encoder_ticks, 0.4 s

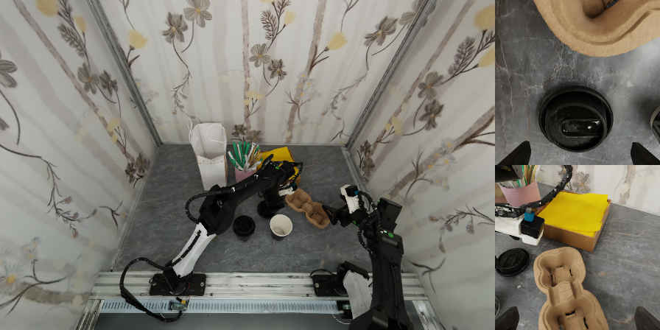R joints -26 42 32 -30 -49 -32, 253 -285 191, 78 45 -43, 50 -87 -1, 93. L joints -49 135 124 -74 2 20, 313 -58 71, 3 -7 -100, -94 -35 0, 83. Camera -128 56 883, 63 -1 -78, 0 -100 1
1755,2529,2407,1710,1496,1680,93,1491,3588,3455,1207,2076,2278,83

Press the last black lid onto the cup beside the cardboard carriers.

1755,2529,2407,1710,1496,1680,93,1501,3587,3440,1222,2081,2291,83
